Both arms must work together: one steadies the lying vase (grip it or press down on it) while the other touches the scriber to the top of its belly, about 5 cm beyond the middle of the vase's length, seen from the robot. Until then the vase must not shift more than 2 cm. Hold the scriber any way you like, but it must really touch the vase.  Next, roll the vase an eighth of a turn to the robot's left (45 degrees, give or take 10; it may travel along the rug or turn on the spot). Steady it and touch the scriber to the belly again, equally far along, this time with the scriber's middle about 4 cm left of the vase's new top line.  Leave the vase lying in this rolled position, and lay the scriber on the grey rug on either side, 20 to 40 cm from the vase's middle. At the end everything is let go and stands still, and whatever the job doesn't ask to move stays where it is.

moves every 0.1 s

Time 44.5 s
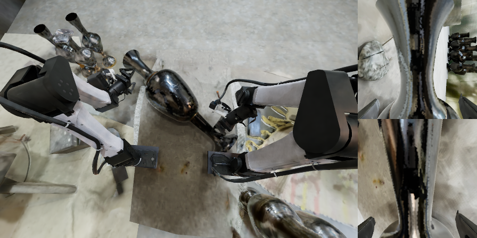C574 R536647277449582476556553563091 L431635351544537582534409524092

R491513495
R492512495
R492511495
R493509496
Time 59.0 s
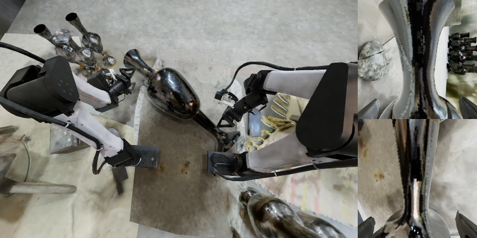C574 R543638286451584476553551568091 L431635351544537582534409524092

R491528487498503501500
R489530480494503502500
R489523480493502503500
R488520482493501502500
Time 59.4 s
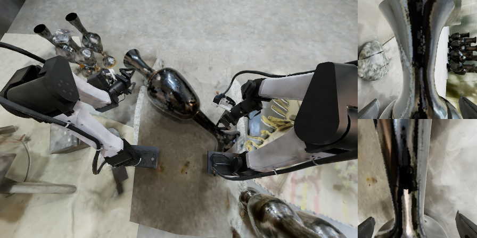C574 R542645284450584478555550567091 L431635351544537582534409524092

R486518485495500502500
R487515485494500502500
R488514484494500502500
R488514486495500502500
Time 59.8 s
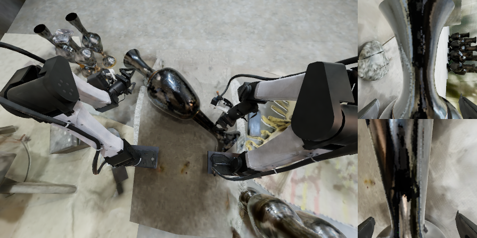C574 R540648284450584478555550567091 L431635351544537582534409524092

R488514485495500502500
R490511485494500502500
R490511485494500502500
R490512486495500502500
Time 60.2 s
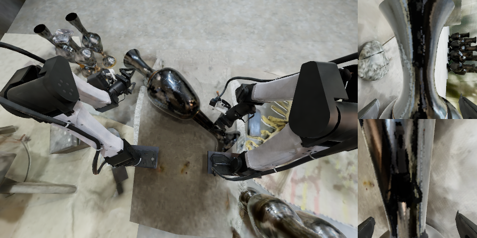C574 R538650283450584478556550566091 L431635351544537582534409524092

R490512485495499502500
R491510485495499502500
R491510486495499501500
R492508487495500501500
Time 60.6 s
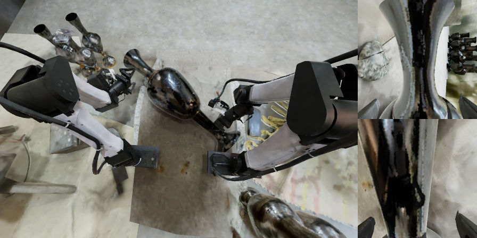C574 R537652283450584478555550566091 L431635351544537582534409524092

R493507486495500501500
R494507487495500502460
R494507487495499502460
R494506488496499502463
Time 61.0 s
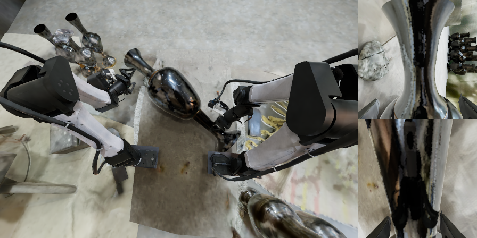C574 R536651281448582476555553564054 L431635351544537582534409524092

R499509492498498499480
R499509492498498499480
R499509492498498499480
R499509492
R499509492
R499509492
R499509492
R499509492
R499509492
R499509492
R499509492
R499509492
R499509492
R499509492
R499509492
R499509492
R499509492
R499509492
R499504496499499499490
R500500499500500499490
R499500498502500497490
R497501497504500495490
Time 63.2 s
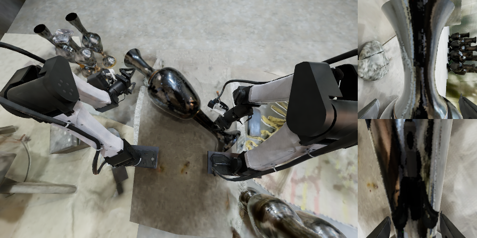C574 R536651281448583477555552565054 L431635351544537582534409524092

R496501495506500494490
R496501495507500493490
R497501495506500493490
R498501496505500494490
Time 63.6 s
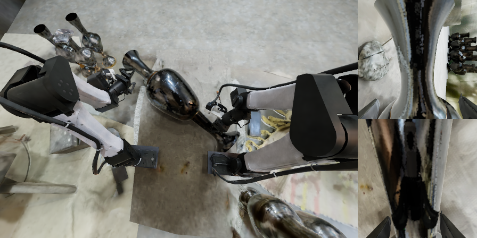C574 R534651279453587483558545568054 L431635351544537582534409524092

R499501498504500495490
R500501498503499496490
R500501499502499497490
R501501500501499497490
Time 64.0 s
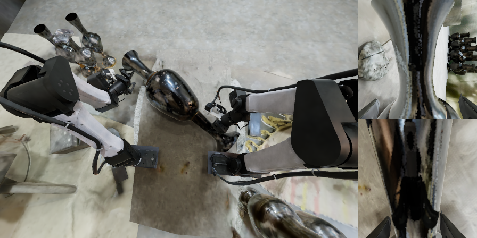C574 R534651279455588485559542569054 L431635351544537582534409524092

hold
hold
hold
hold
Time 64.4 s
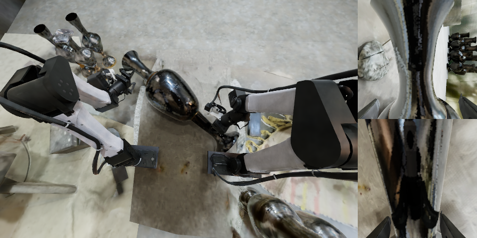C574 R534651279456589485559541569054 L431635351544537582534409524092

hold
hold
hold
hold
R501501500501500500539
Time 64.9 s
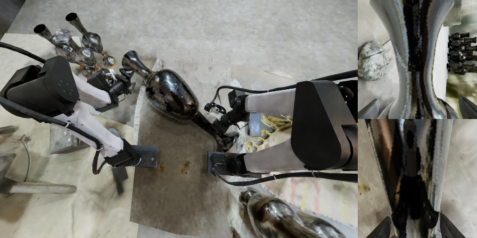C574 R534651279457589485560540569060 L431635351544537582534409524092

R500500500501500500539
R499499497499500501525
R498498495
R497499495
R497499496
R498497497
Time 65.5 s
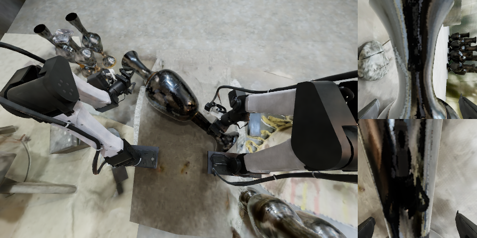C574 R535652280459590486560538570091 L431635351544537582534409524092

R499494498
R501491502
R502489506
R503485511503500501500
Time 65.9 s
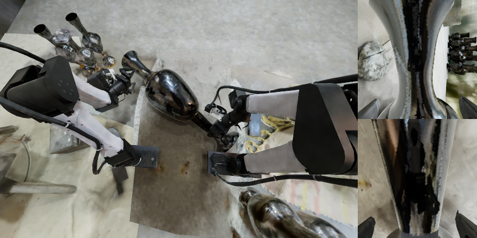C574 R535650277458589482560542569091 L431635351544537582534409524092

R505482515504500501500
R508476518505500501500
R510473519505500501500
R512467521505500501500
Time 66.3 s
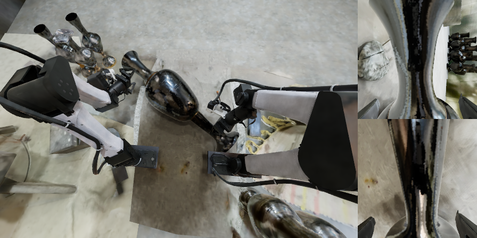C574 R537642278458589482560543568091 L431635351544537582534409524092

R514463522506500501500
R511474520506499500500
R507487516506499500500
R504496510504499500500
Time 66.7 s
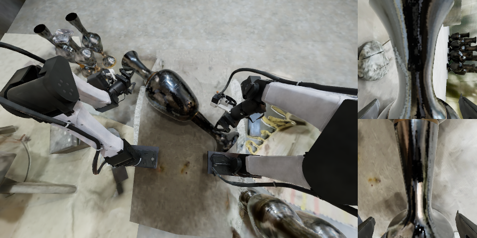C574 R539635282457589484559541569091 L431635351544537582534409524092

R504497507
R503497507
R503497507
R503497507
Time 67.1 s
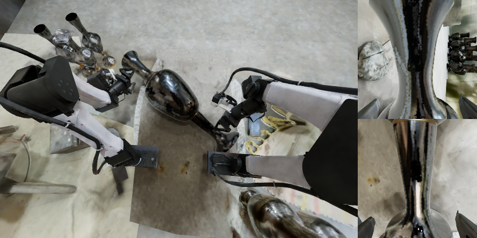C574 R539635283457589485559540570091 L431635351544537582534409524092

R502498505
R501499502
hold
hold
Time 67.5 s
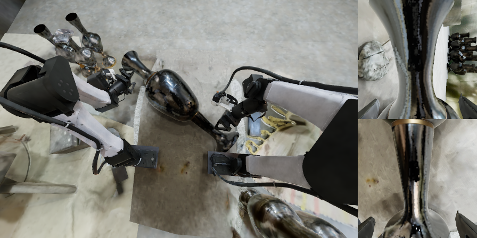C574 R540634283457589486559540570091 L431635351544537582534409524092

hold
hold
hold
hold
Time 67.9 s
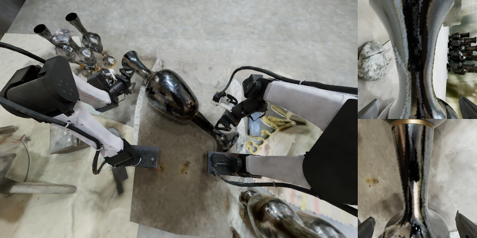C574 R540634283457589486559540570091 L431635351544537582534409524092

hold
hold
hold
hold
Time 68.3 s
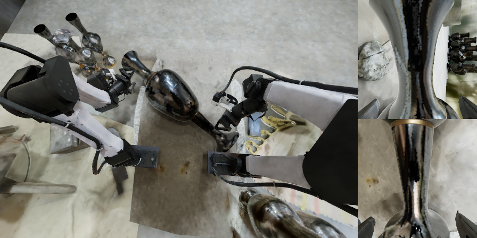C574 R540634283457589486559540570091 L431635351544537582534409524092

hold
hold
hold
hold
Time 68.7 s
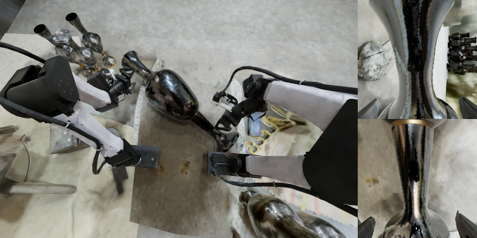C574 R540634283457589486559540570091 L431635351544537582534409524092

done
